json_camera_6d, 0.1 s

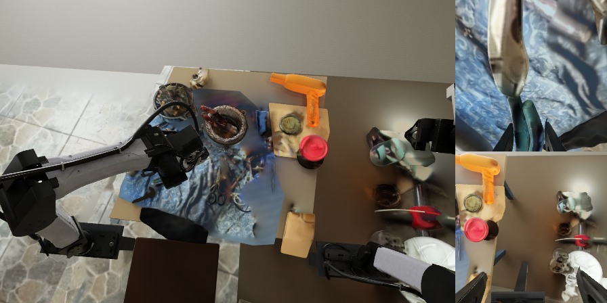R 447 -33 605, 4 -10 99, 100 8 -3, 92. L -160 74 828, -1 35 94, 48 83 -30, 30. Camera 858, 0 -35 -94
{"right": {"position": [0.447, -0.033, 0.605], "rotation": [0.079, -0.992, -0.101, 0.996, 0.082, -0.031], "gripper": 0.092}, "left": {"position": [-0.160, 0.074, 0.828], "rotation": [0.879, -0.442, 0.178, 0.476, 0.827, -0.300], "gripper": 0.030}}

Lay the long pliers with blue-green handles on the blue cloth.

{"right": {"position": [0.447, -0.034, 0.605], "rotation": [0.079, -0.992, -0.102, 0.996, 0.083, -0.031], "gripper": 0.092}, "left": {"position": [-0.168, 0.077, 0.832], "rotation": [0.714, -0.649, 0.263, 0.700, 0.670, -0.247], "gripper": 0.000}}
